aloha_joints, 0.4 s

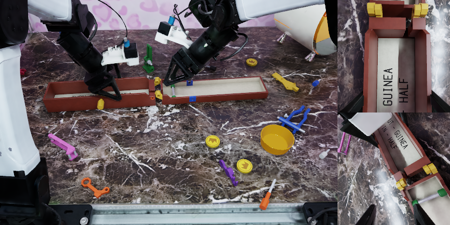R joints 33 119 88 -35 -38 -17, 336 45 90, -8 68 -73, 83 -35 -43, 47. L joints -5 114 76 -49 29 80, 360 194 43, 0 -49 -87, -100 -8 4, 72. Camera -219 45 540, 70 1 -72, 0 -100 -2
[-0.088, 1.982, 1.330, -0.855, 0.510, 1.388, 0.78, 0.581, 2.080, 1.538, -0.613, -0.661, -0.296, 0.51]

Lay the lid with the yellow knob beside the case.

[-0.086, 1.987, 1.337, -0.858, 0.512, 1.390, 0.34, 0.582, 2.080, 1.538, -0.613, -0.661, -0.296, 0.50]
